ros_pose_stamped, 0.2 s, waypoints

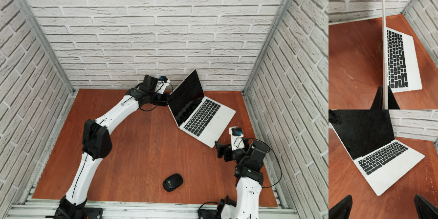R 286 -337 152, 87 24 -43, 26 -97 -1, 88. L 519 -86 162, 40 -68 -62, -52 -72 45, 5. Camera -133 -76 900, 63 2 -78, 2 -100 -2
right_pose: {position: {x: 0.2858, y: -0.3372, z: 0.1516}, orientation: {x: -0.838, y: -0.107, z: -0.530, w: 0.073}}
right_gripper: {position: 0.0878}
left_pose: {position: {x: 0.5189, y: -0.0859, z: 0.1618}, orientation: {x: 0.880, y: -0.191, z: 0.295, w: 0.320}}
left_gripper: {position: 0.0046}

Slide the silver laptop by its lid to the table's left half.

right_pose: {position: {x: 0.2857, y: -0.3372, z: 0.1514}, orientation: {x: -0.838, y: -0.106, z: -0.530, w: 0.073}}
left_pose: {position: {x: 0.4992, y: -0.0536, z: 0.1949}, orientation: {x: 0.861, y: -0.305, z: 0.335, w: 0.230}}
left_gripper: {position: 0.0000}
